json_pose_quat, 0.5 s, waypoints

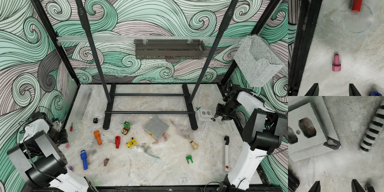R 395 -404 75, 2 5 -100, -40 -91 -6, 38. L 248 513 64, 6 3 -100, 36 -93 -1, 39. Camera -52 74 844, 63 -1 -78, -1 -100 1
{"right": {"position": [0.395, -0.404, 0.075], "rotation": [0.029, -0.978, 0.206, -0.005], "gripper": 0.038}, "left": {"position": [0.248, 0.513, 0.064], "rotation": [0.009, -0.982, -0.183, -0.034], "gripper": 0.039}}

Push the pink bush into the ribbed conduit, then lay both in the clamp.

{"right": {"position": [0.404, -0.455, 0.066], "rotation": [0.005, -0.942, 0.337, -0.001], "gripper": 0.039}, "left": {"rotation": [0.009, -0.983, -0.183, -0.034]}}
